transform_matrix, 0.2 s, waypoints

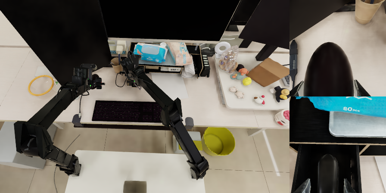R 551 22 188, 71 -2 -70, -2 -100 1, 38. L 438 252 232, 70 -1 -71, -2 -100 -1, 58. Camera -89 -45 980, 50 1 -86, 2 -100 0
right matrix: 0.700 -0.025 0.714 0.551 -0.014 -1.000 -0.021 0.022 0.714 0.005 -0.700 0.188; gripper: 0.038
left matrix: 0.714 -0.021 0.700 0.438 -0.022 -1.000 -0.008 0.252 0.700 -0.009 -0.714 0.232; gripper: 0.058

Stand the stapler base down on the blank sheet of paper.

right matrix: 0.710 -0.035 0.703 0.553 -0.016 -0.999 -0.033 0.023 0.704 0.012 -0.710 0.167; gripper: 0.037
left matrix: 0.710 -0.018 0.704 0.438 -0.019 -1.000 -0.007 0.252 0.704 -0.008 -0.710 0.233; gripper: 0.035
